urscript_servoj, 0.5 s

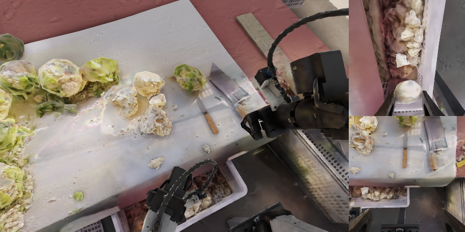R joints -12 78 97 -85 -5 -11, 270 -272 295, 43 0 -90, -1 -100 -1, 93. L joints -48 94 55 -50 3 43, 178 21 33, -2 -5 -100, -100 2 1, 39. Camera 160 26 746, 41 -19 -89, -41 -91 1
servoj([-0.2102, 1.3530, 1.6998, -1.4884, -0.0943, -0.1835]) # right
rq_move(0) # right
servoj([-0.8377, 1.6417, 0.9665, -0.8685, 0.0472, 0.7559]) # left
rq_move(148) # left

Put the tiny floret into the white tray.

servoj([-0.8887, 1.8474, 0.8641, -0.5548, 0.0311, 0.6874]) # left
rq_move(158) # left
